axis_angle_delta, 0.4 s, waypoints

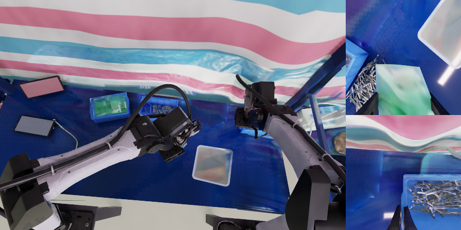R 399 -293 53, 35 0 -94, 1 -100 0, 3. L 271 -40 92, 19 -26 -95, -86 -51 -3, 62. Camera 88 -52 763, 40 3 -92, 8 -100 0

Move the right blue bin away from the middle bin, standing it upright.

right position: -0.4 -0.6 -1.0; rotation: -0.02 -0.29 0.96 0.8; gripper: 0.0
left position: -5.0 -12.4 -1.0; rotation: -0.11 0.02 -0.99 28.3; gripper: 2.1
